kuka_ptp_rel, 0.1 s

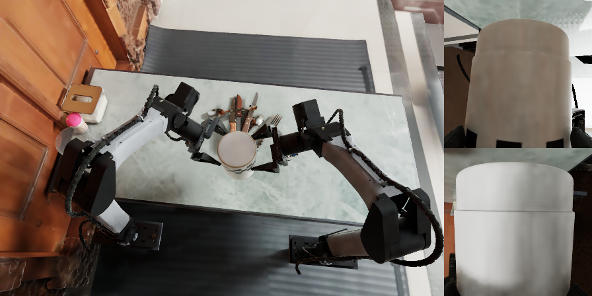R joints 21 90 62 -41 -61 112, 245 -59 177, -16 87 -46, -98 -19 -2, 90. L joints -25 99 71 -46 61 -105, 251 30 171, -26 -84 -47, 95 -31 3, 87. Camera -33 17 897, 37 2 -93, 9 -100 1

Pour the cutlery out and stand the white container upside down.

R: PTP_REL {A1 0.89, A2 -0.54, A3 -2.63, A4 2.80, A5 0.59, A6 1.22}
R: GRIP(86.5)
L: PTP_REL {A1 -0.52, A2 -0.99, A3 -3.23, A4 3.04, A5 -0.49, A6 -1.24}
L: GRIP(85.3)
